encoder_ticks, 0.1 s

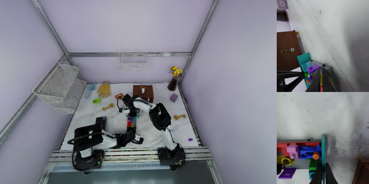R joints 42 123 97 -58 -3 -46, 311 -4 49, 1 11 -99, 100 -2 1, 5. L joints -73 105 31 33 -34 64, 194 -28 23, 71 -44 -55, -47 28 -84, 3. Camera -109 -49 904, 63 -2 -78, -3 -100 0
2528,3446,3147,1386,2008,1520,5,1213,3247,2400,2420,1658,2775,3

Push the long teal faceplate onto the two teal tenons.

2528,3446,3147,1386,2008,1520,18,1215,3257,2388,2373,1669,2772,4
